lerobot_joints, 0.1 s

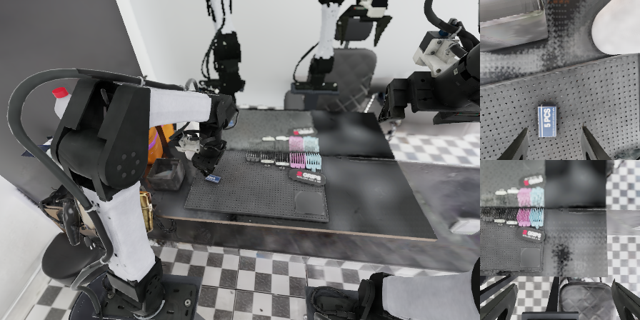R joints -13 77 98 -84 -5 -10, 275 -277 307, 47 -1 -88, -2 -100 0, 92. L joints -18 108 76 -55 -13 -92, 351 155 58, 14 20 -97, 96 -27 8, 49. Camera -79 -4 559, 68 10 -73, 9 -99 -5
{"right_j1.pos": -13.2, "right_j2.pos": 76.9, "right_j3.pos": 98.0, "right_j4.pos": -83.7, "right_j5.pos": -5.3, "right_j6.pos": -10.3, "right_grip.pos": 100, "left_j1.pos": -18.1, "left_j2.pos": 107.9, "left_j3.pos": 76.4, "left_j4.pos": -54.8, "left_j5.pos": -13.4, "left_j6.pos": -92.1, "left_grip.pos": 53}

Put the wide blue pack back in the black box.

{"right_j1.pos": -13.2, "right_j2.pos": 76.9, "right_j3.pos": 98.0, "right_j4.pos": -83.7, "right_j5.pos": -5.3, "right_j6.pos": -10.3, "right_grip.pos": 100, "left_j1.pos": -19.1, "left_j2.pos": 111.2, "left_j3.pos": 76.0, "left_j4.pos": -54.1, "left_j5.pos": -12.3, "left_j6.pos": -93.2, "left_grip.pos": 54}
